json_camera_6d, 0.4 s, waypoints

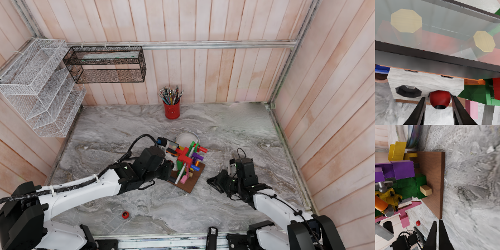R 96 236 838, -70 7 71, 53 72 45, 1. L -78 162 810, 42 -1 91, 90 14 -41, 33. Camera 858, -1 -63 -77
{"right": {"position": [0.096, 0.236, 0.838], "rotation": [0.477, -0.690, 0.544, 0.526, 0.721, 0.452], "gripper": 0.001}, "left": {"position": [-0.078, 0.162, 0.810], "rotation": [0.124, -0.990, -0.064, 0.900, 0.140, -0.412], "gripper": 0.033}}

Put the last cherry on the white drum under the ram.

{"right": {"position": [0.096, 0.236, 0.838], "rotation": [0.479, -0.690, 0.543, 0.526, 0.721, 0.452], "gripper": 0.002}, "left": {"position": [-0.124, 0.193, 0.759], "rotation": [0.205, -0.973, 0.107, 0.927, 0.158, -0.341], "gripper": 0.048}}
